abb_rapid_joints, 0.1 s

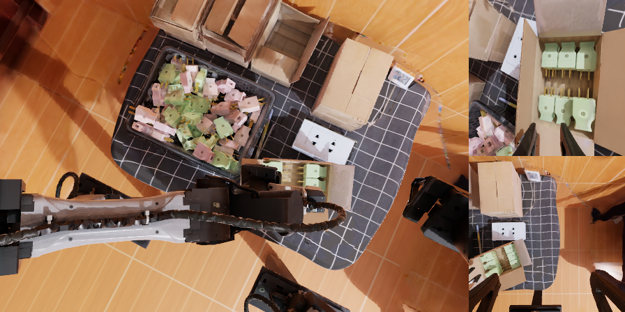R joints -12 77 97 -83 -6 -10, 278 -268 306, 47 2 -88, 1 -100 -1, 93. L joints -62 84 55 -31 -17 11, 213 -58 114, 49 -28 -83, -84 -42 -35, 26. Camera 149 -1 784, 11 6 -99, 45 -89 0
T_ROB_R: MoveAbsJ [-11.7,77.2,97.0,-82.8,-6.0,-10.5], vmax, fine, tool0;
T_ROB_R: g_MoveTo 93.2;
T_ROB_L: MoveAbsJ [-61.6,84.3,55.0,-30.7,-17.0,11.3], vmax, fine, tool0;
T_ROB_L: g_MoveTo 25.7;

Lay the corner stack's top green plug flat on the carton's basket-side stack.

T_ROB_L: MoveAbsJ [-54.9,85.1,66.2,-46.8,-4.7,-2.2], vmax, fine, tool0;
T_ROB_L: g_MoveTo 26.2;
